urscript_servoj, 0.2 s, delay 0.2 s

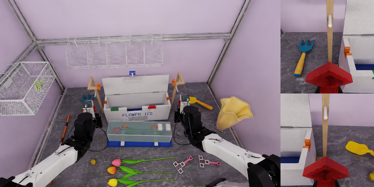R joints 20 76 37 16 18 5, 393 -224 172, 93 -1 -38, 0 -100 3, 15. L joints -18 72 34 15 -19 -6, 382 235 176, 93 4 -37, 3 -100 -3, 15. Camera -62 11 809, 67 -3 -74, -5 -100 -1
servoj([0.3462, 1.3312, 0.6457, 0.2749, 0.3221, 0.0957]) # right
rq_move(214) # right
servoj([-0.3086, 1.2587, 0.6003, 0.2684, -0.3378, -0.1083]) # left
rq_move(214) # left

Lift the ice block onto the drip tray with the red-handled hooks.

servoj([0.3034, 1.4584, 0.6998, 0.4256, 0.2611, 0.0821]) # right
rq_move(255) # right
servoj([-0.2660, 1.4086, 0.6543, 0.4320, -0.2759, -0.0901]) # left
rq_move(255) # left
